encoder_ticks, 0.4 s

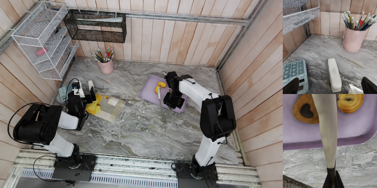R joints 21 108 80 -62 0 46, 321 -182 73, -1 0 -100, -42 -91 0, 5. L joints 0 91 15 66 -11 -4, 375 338 121, 96 19 -18, 20 -98 2, 93. Camera -113 -22 842, 56 2 -83, 7 -100 2
2287,3277,2959,1342,2050,2572,5,2049,3085,2214,2798,1923,2006,93

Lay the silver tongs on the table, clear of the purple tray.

2288,3255,2993,1280,2051,2572,0,2049,3085,2214,2798,1923,2006,93
